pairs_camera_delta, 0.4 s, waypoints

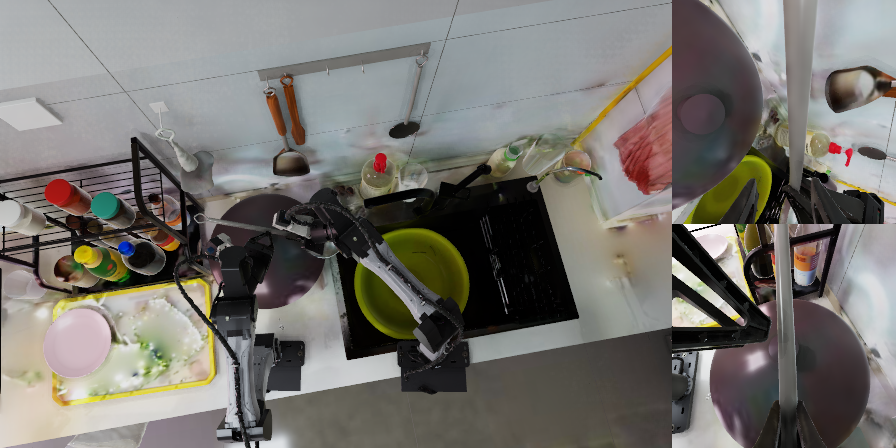R -111 26 1200, -76 10 64, 14 -94 31, 12. L -171 43 1173, 20 -58 79, 31 -73 -61, 40. Camera 1423, -2 -26 -97

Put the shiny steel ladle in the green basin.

R: position x=+0 y=+0 z=+0 grip=-12 | L: position x=-3 y=-23 z=+6 rotation rx=+6.6 ry=-2.0 rz=-2.8 grip=-10
